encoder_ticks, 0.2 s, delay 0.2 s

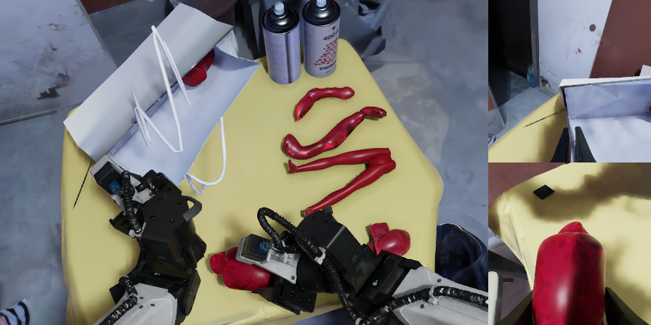R joints 40 73 24 8 -21 -16, 211 20 73, 32 72 -62, 91 -42 -2, 62. L joints -24 86 30 46 -54 -17, 385 205 183, 86 50 -10, 51 -85 15, 6. Camera 9 -10 861, 45 3 -89, -19 -97 -12
2499,2877,2318,2138,1812,1870,62,1771,3030,2393,2571,1435,1857,6

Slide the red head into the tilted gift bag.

2497,2866,2327,2135,1799,1861,55,1771,3030,2393,2571,1435,1857,0
